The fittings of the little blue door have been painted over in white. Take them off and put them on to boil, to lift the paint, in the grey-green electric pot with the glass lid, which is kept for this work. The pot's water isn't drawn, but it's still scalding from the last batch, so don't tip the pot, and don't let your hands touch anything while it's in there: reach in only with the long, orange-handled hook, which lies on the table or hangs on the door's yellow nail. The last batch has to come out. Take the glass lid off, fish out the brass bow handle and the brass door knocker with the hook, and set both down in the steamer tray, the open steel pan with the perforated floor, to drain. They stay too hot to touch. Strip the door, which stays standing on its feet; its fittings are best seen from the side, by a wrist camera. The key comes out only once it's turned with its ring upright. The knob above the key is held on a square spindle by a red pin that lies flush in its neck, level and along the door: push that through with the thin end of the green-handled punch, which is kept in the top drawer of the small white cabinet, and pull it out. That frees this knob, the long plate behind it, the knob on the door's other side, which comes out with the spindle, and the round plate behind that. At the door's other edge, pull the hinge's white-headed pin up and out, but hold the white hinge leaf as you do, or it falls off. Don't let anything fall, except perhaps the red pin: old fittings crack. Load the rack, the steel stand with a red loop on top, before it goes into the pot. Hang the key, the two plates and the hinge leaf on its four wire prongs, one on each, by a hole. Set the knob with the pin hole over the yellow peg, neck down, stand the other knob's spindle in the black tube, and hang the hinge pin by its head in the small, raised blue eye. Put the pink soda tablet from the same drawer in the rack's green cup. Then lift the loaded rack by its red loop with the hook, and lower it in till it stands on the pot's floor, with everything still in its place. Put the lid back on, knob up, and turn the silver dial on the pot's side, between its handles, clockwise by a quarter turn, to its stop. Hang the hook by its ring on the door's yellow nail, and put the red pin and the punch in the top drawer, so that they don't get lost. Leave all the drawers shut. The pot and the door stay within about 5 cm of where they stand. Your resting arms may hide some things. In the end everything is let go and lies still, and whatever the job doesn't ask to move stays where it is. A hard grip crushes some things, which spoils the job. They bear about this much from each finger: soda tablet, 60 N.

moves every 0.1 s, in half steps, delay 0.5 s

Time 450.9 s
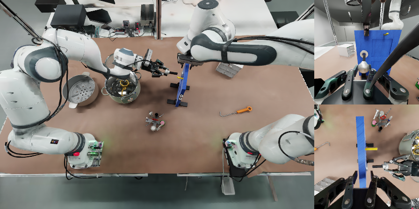C569 R541662375500600500402500518044e619563288 L515686383594527480480500402038e391592328

R517440545501538513500 L486492465520502551490
R521450557499546514500 L480490466521502550490
R525456560498550513500 L476492465520504547490
R525460560497552515500 L473496466520506547490
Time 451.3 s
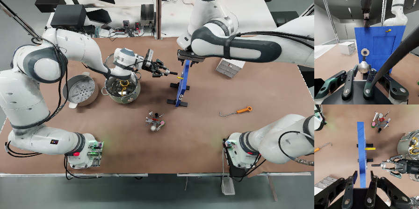C569 R540655375500600500402500519044e620563288 L515688384593534484482503402038e393590326

R531468552497554515500 L471496459520508547490
R537476544495554516500 L471496454523508546490
R542488528497548515509 L470494446523510546490
R545492516498542513509 L467492439526512546490
